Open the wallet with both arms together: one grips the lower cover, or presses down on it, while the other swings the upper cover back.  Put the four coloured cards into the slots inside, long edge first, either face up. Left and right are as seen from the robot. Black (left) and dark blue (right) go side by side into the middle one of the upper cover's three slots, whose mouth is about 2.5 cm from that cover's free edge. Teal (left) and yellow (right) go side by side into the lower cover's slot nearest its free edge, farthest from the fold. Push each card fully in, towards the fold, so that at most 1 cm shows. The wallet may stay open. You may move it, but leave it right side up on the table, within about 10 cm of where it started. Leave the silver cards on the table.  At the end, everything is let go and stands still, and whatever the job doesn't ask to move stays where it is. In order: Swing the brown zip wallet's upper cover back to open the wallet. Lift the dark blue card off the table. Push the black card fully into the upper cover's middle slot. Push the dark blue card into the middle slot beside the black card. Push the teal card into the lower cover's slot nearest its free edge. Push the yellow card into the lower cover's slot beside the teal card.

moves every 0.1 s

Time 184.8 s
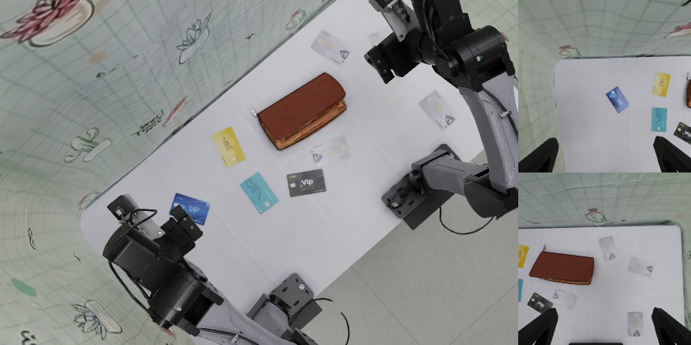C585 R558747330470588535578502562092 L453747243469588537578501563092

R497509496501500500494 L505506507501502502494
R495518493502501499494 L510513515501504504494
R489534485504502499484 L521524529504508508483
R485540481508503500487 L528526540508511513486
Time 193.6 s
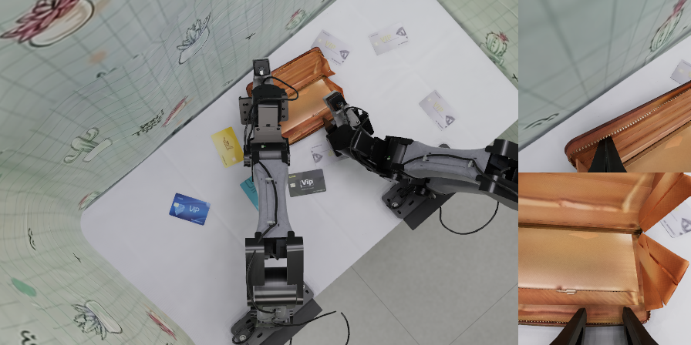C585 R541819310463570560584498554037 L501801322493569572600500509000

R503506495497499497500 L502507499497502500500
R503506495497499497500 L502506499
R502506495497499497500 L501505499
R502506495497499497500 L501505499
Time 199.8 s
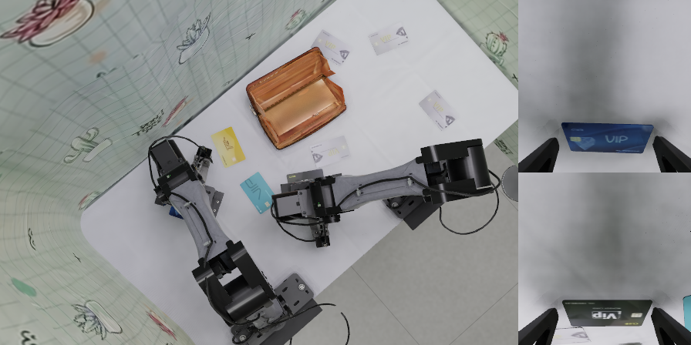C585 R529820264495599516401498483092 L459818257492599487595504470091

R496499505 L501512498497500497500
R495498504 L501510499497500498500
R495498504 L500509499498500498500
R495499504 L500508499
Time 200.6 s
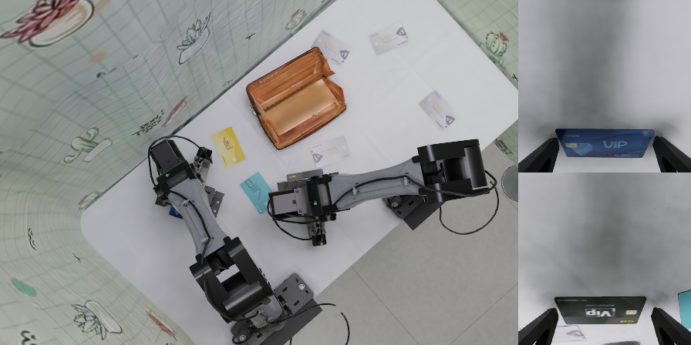C585 R528819265495598517401498484092 L460820256494599486595502470091

R503500501 L500504500
R502500501 L500504500
L500504500
L500504500
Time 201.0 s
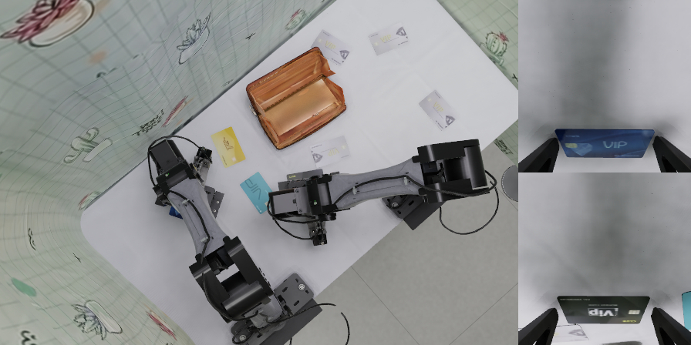C585 R528819266496598517401499484092 L460820256494599485595502470091

L500504500
L500504501
R501502500 L500503500499501499488
R501505500500500498500 L500502500499501499488
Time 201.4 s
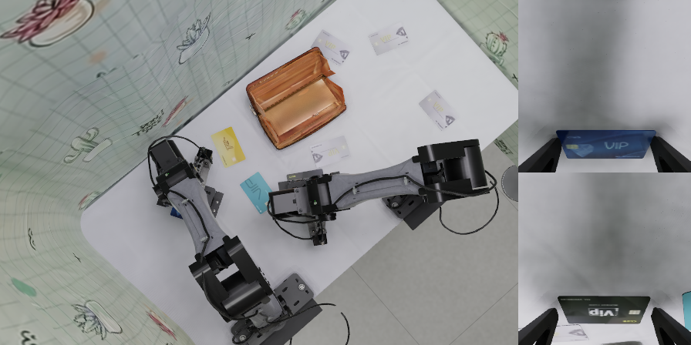C585 R528820266496598517401499484092 L460820256495599485595500470086

R502508500 L499501501500501500493
R501510500 L498501501500501501494
R500506500 L498501501500501501494
R500505500 L498501501500501501494
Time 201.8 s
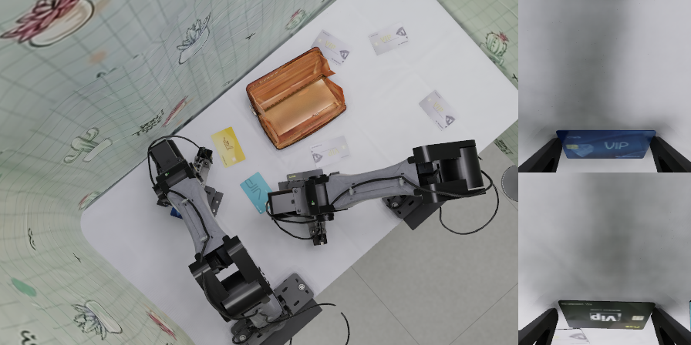C585 R529821266498598517401501484092 L460820256495599485595500470086

R500505500 L498501501500501501504
R500505500 L498501501
R500505500 L498501501
R500505500 L499501502
R500505500 L499501502
R500505499 L499501502
R500505499 L499501502
R500505499 L499501502
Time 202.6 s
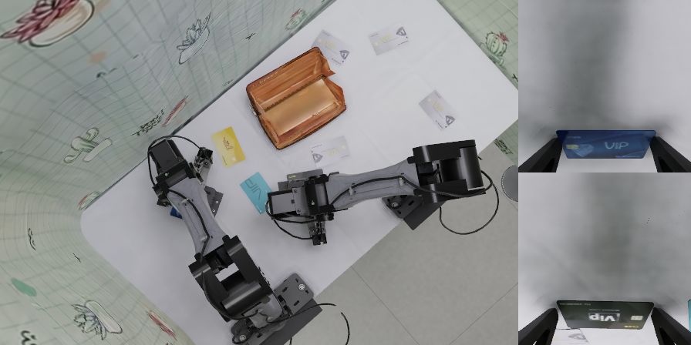C585 R529821266498598517401500484092 L460820256495599485595500469086

R501505500 L499501502
R502505500 L499501502
R502505499 L499501502
R502503499500500500488 L499501502
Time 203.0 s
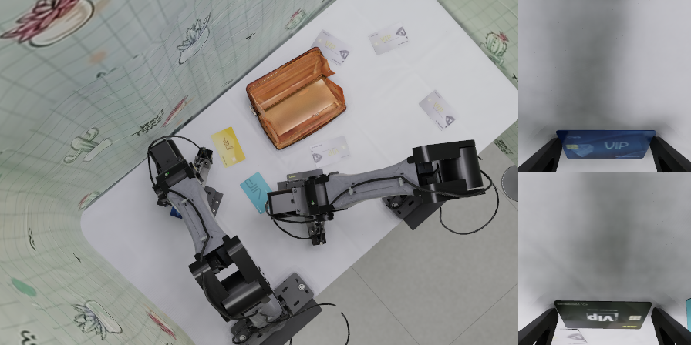C585 R528821266497598517401499484089 L460820256495599485595500469086

R503502499500500500488 L499500502
R505501500500500499493 L499500502
R505501500500500499494 L499500502
R505501500500500499494 L499500502
R505502500500500499494 L499500502
R505502500500500499504 L499500502
R505501500 L499500502
R505501500 L499500502
R505501500 L499500502
R505501500 L499500502
R505502500 L499500502
R505501500 L499500502
R505501500 L499500502
R505501500
R505491500 L499500502
R505480500 L499500502
R504470502500503500500 L499500502
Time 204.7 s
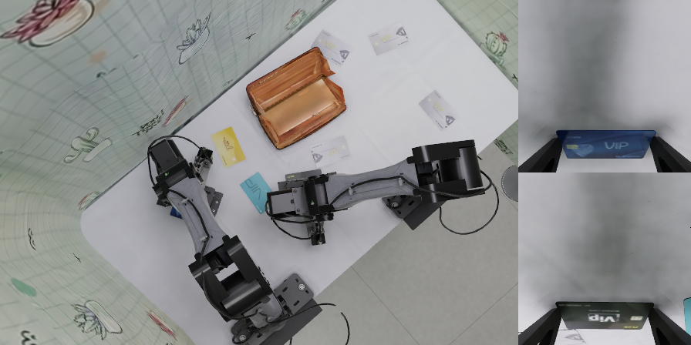C585 R528821266497598517401500484086 L460820256495599485595500469086

R503460505500507502500 L499500502
R495454514500520512500 L499500502
R490453523500532520500 L499500502
R488454531500543525500 L499500502
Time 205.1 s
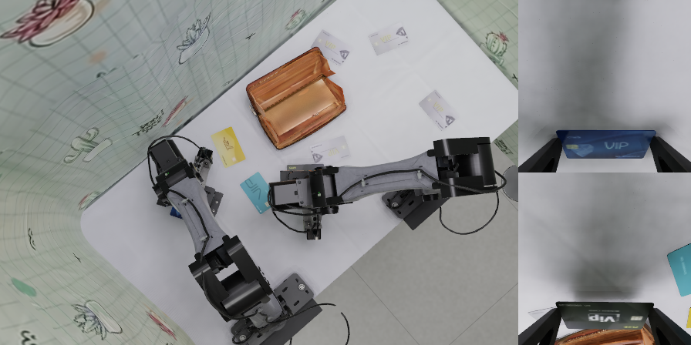C585 R527812270492598518400491501086 L460820256495599485595500469086

R486456534500549527500 L499500502
R486459535498552529500 L499500502
R483460536497553532500
R481461537496554535500
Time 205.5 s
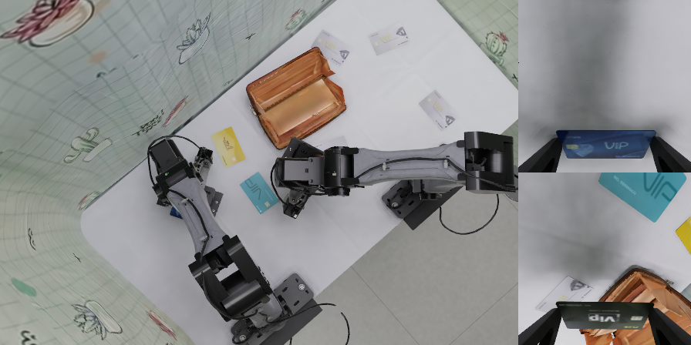C585 R524803281481595525417471547086 L460820256495599484595500469086

R480463537496554537500 L499500502
R481465537495553538500
R481465538495553540500
R480463539494552543500 L499500502
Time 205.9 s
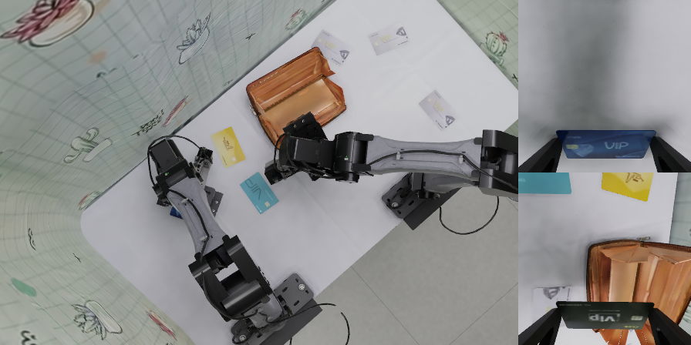C585 R521799292471589535460456580086 L460820256495599484595500469086

R480462540494552545500
R480460541494551547500
R480459542494551548500
R481459542494549550500
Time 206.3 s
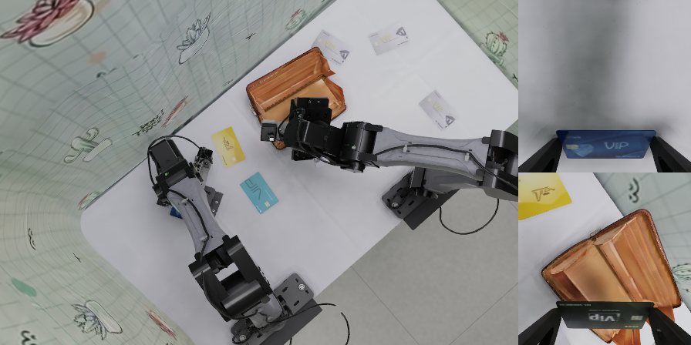C585 R518795304463581546516456589086 L460820256495599484595500469086

R482460543494548552500
R484461541494546553500
R484459540495544553500
R485459535497538549500
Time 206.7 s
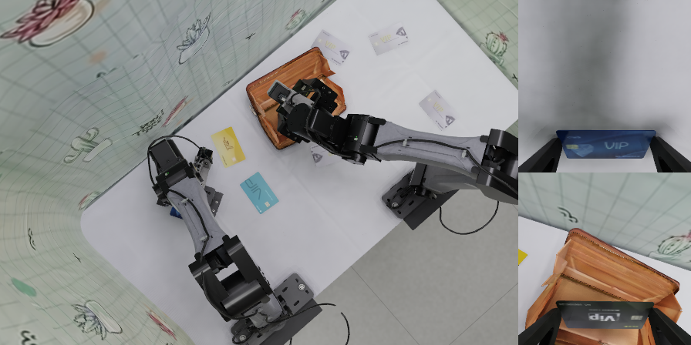C585 R516792315459570559564476573086 L460820256495599484595500469086

R486461532498533544500
R488466525499525536500
R490470520500520529500
R492475513501513522500
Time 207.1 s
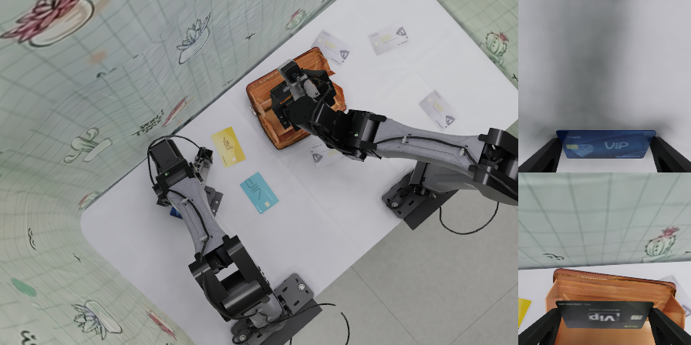C585 R515788321457561566582497556086 L460820256495599484595500469086

R493478510502509516500
R494479508502507513500 L499500502
R494480507503506512500
R494479506503505511500
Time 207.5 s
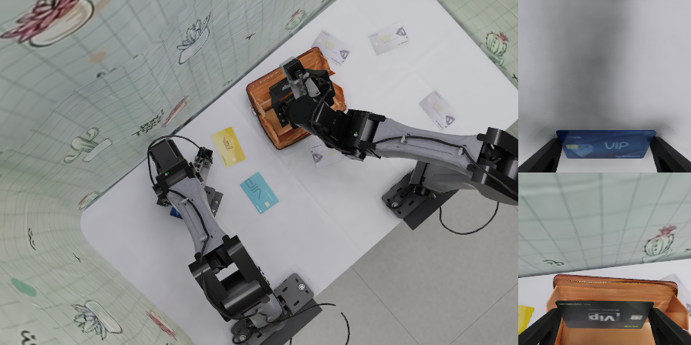C585 R514788322457560568585501553086 L460820256495599484595500469086

R494479506503504511500
R495481505503503509500 L499500502
R496484503503502507500
R498487502502501505500 L499500502
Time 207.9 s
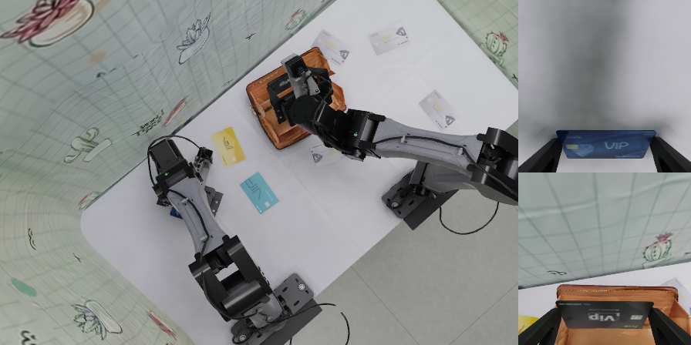C585 R513785324456556570586505551086 L460820256495599484595500469086

R499490501501500503500
R499492500 L499500502
R499494500
R499496500
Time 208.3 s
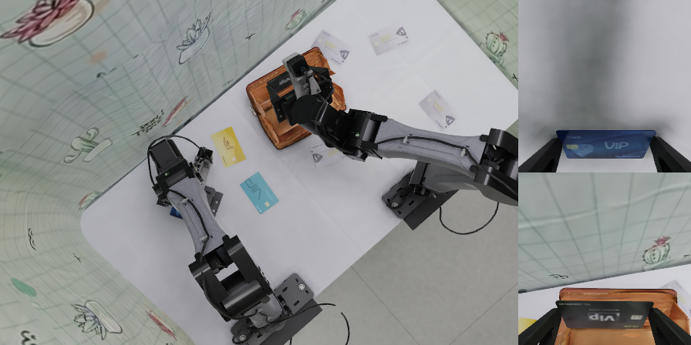C585 R513784324455555571586506550086 L460820256495599484595500469086

R499497500
R499497500
R499498500
hold
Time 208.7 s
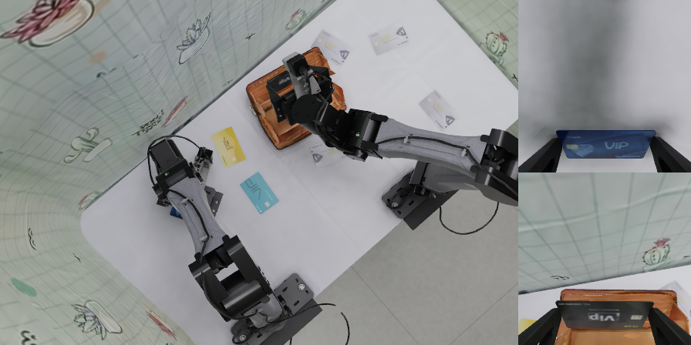C585 R513783324455554571586507550086 L460820256495599484595500469086

hold
L499500502
hold
R500502499
R500502499
R500502498
R492507503501498498500
R484512507503497498500
R477517512504496497500
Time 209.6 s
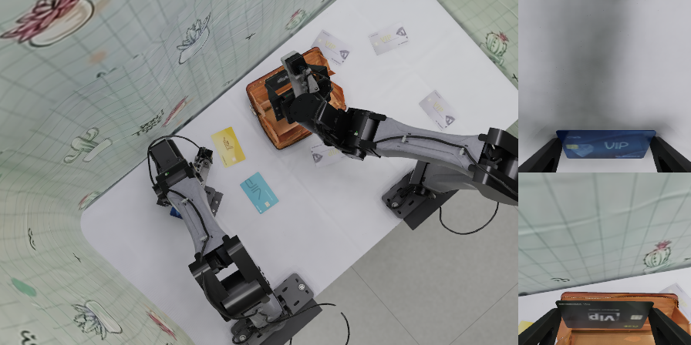C585 R512784325455554571586505551086 L460820256495599484595500469086

R471521515506495496500
R475515513505496498500
R480508510504496500500
R485503508503498501500
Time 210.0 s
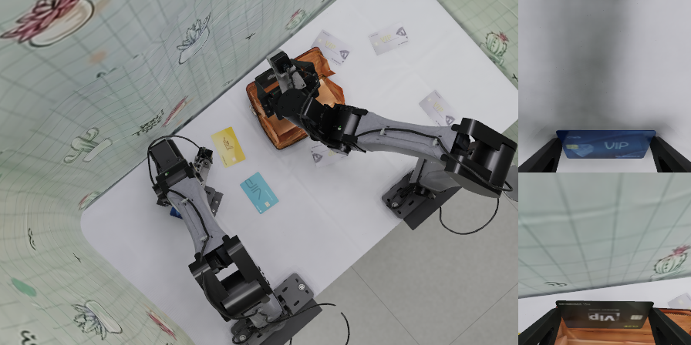C585 R507788328455554571585501553086 L460820256495599484595500469086

R487505507
R489509505501499499500
R491512505
R493510504 L499500502
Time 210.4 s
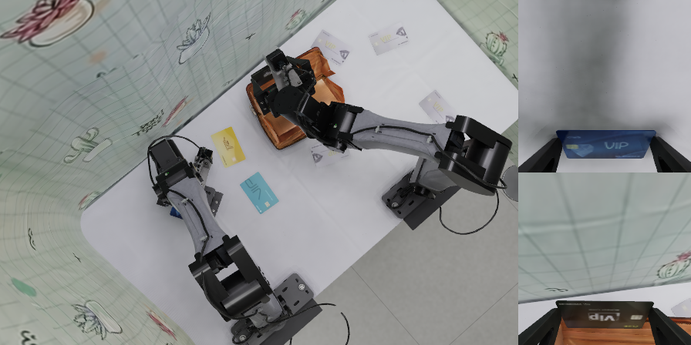C585 R505789329455553572585501553086 L460820256495599484595500469086

R494508503 L499500502
R494507502
R494507502
R494507502
R494507502
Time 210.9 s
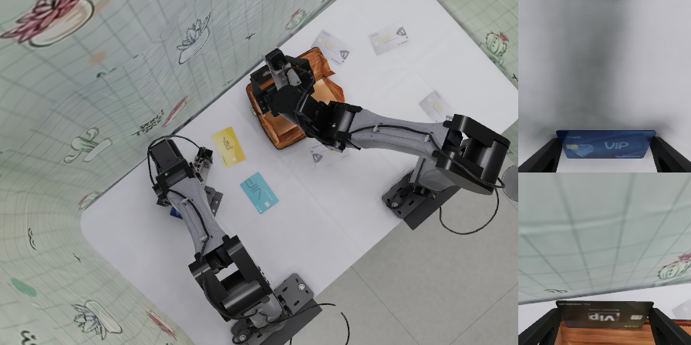C585 R504790330455553572585500553086 L460820256495599484595500469086

R495506501
R497503501
L499500502
hold
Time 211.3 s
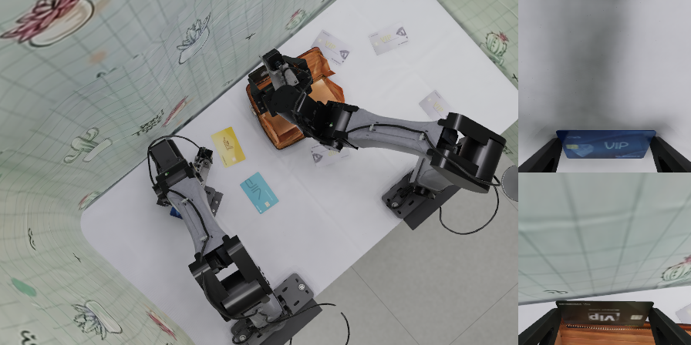C585 R503790330454553571584500554086 L460820256495599484595500469086

L499500502
hold
R501502500
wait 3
R501503498500500498500
R501505497
R502507496499499497500
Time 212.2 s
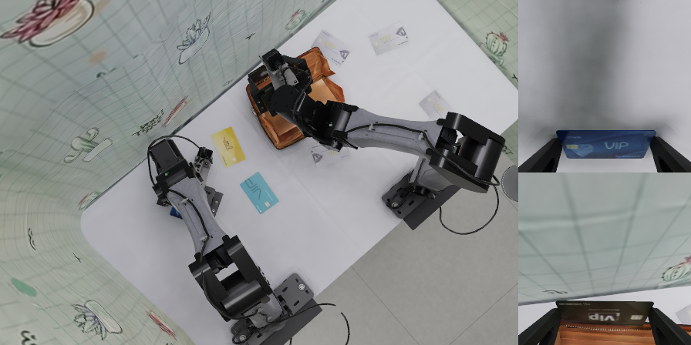C585 R503791330454553571584500554086 L460820256495599484595500469086

R502507495499499497500
R502508495499499497500
R502510494499499496500
R503511493499499496500
R504512493499499496500
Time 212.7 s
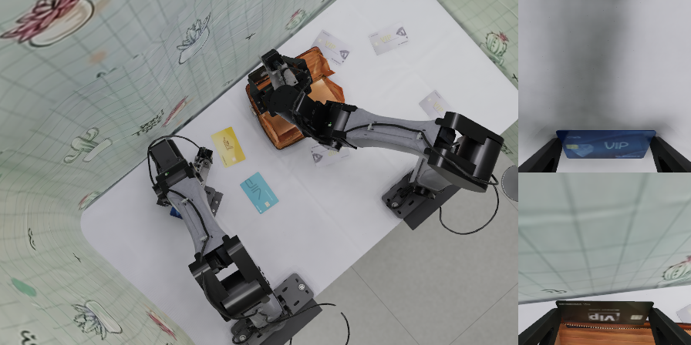C585 R503792330455554571584499554086 L460820256495599484595500469086

R504511493499499496500
R504512492499499496500
R504513491499498495500
R504514490499498495500
R504513490499498495500
R504513491499499496500
R505513491499499496500
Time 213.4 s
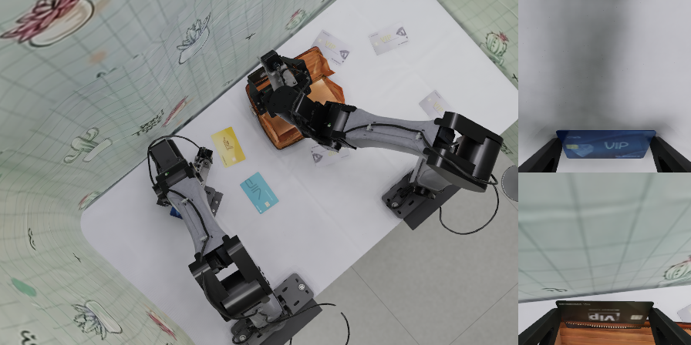C585 R503792330455554571584499555086 L460820256495599484595500469086

R505512492499499496500
R505512492499499496500
R505510494499499496500
R504507497
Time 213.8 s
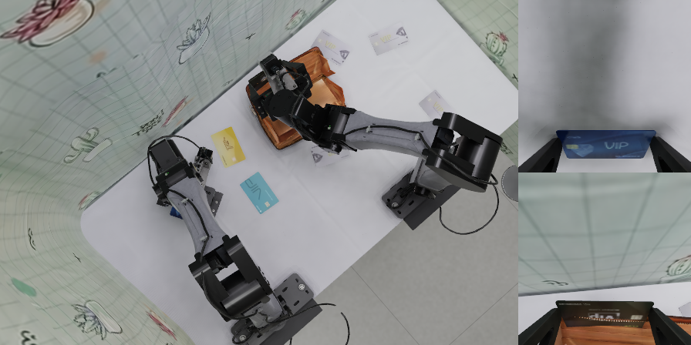C585 R503794328455555570583498556086 L460820256495599484595500469086

R503504499
R503503499
R503503499
R503503499
R502502500
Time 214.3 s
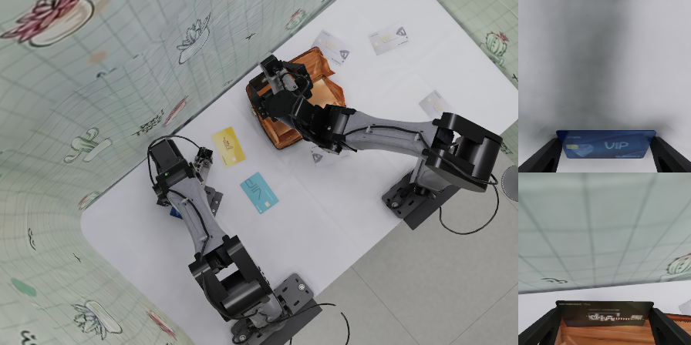C585 R503795328455556570583497556086 L460820256495599484595500469086

R502501500
R502501500
R502501500
R502501500
R502501500
R502501500
R502501500
R502501500
R502501500 L499500502
R502504499496503501500
R502506499493504502500
R502508499490505502500
R501508498489505503500
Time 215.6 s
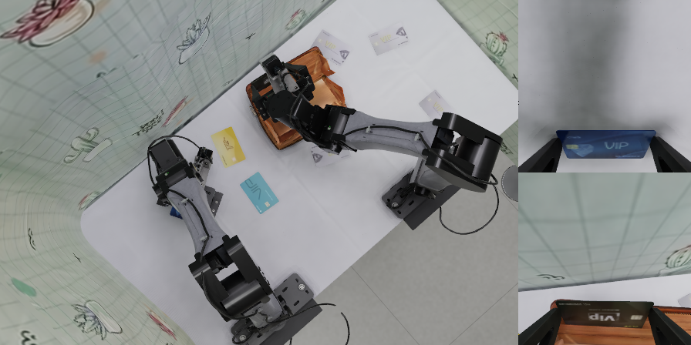C585 R505796327457558569584498554086 L460820256495599484595500469086

R499508498489505503500
R496508497489504504500
R495506498491502504500
R494504499493501504500
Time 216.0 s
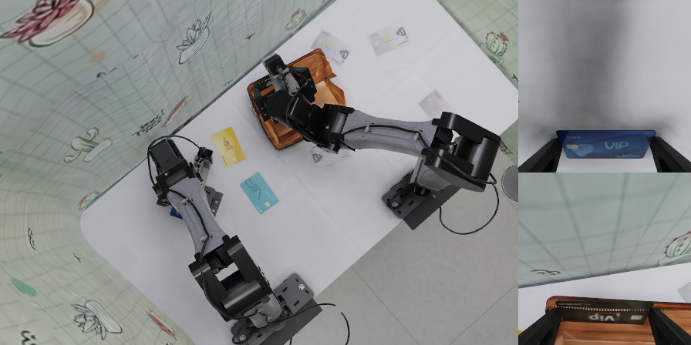C585 R506798327461563567586500551086 L460820256495599484595500469086

R492502498494500504500
R492500499495500505500
R491499500495500505500
R491499500496500505500
